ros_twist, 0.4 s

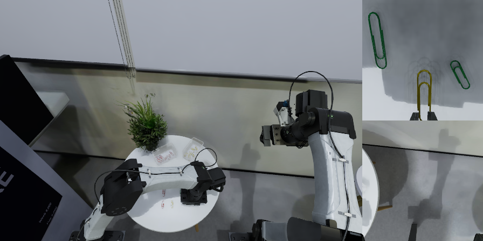R 270 -352 312, 49 -1 -87, 0 -100 1, 92. L 147 -57 37, 4 8 -100, 0 -100 -8, 9. Camera -123 -11 806, 70 0 -72, 1 -100 1

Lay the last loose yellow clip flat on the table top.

right_twist: {linear: {x: 0.000, y: 0.000, z: 0.000}, angular: {x: 0.00, y: 0.00, z: 0.00}}
right_gripper: {position: 0.092}
left_twist: {linear: {x: 0.001, y: -0.002, z: 0.004}, angular: {x: -0.01, y: 0.00, z: -0.01}}
left_gripper: {position: 0.003}
